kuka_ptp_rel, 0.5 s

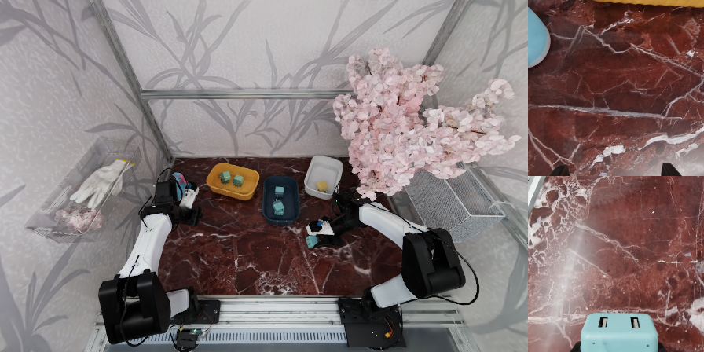R joints 13 89 53 -54 -43 -88, 216 -139 101, -15 67 -73, 98 19 -2, 41. L joints 11 72 53 -42 13 21, 306 325 144, 49 -12 -86, -24 -97 0, 56. Camera -113 56 879, 64 0 -77, 0 -100 0

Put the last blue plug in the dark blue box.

R: PTP_REL {A1 13.41, A2 2.91, A3 3.73, A4 30.11, A5 30.86, A6 57.02}
R: GRIP(27.8)
L: GRIP(54.9)
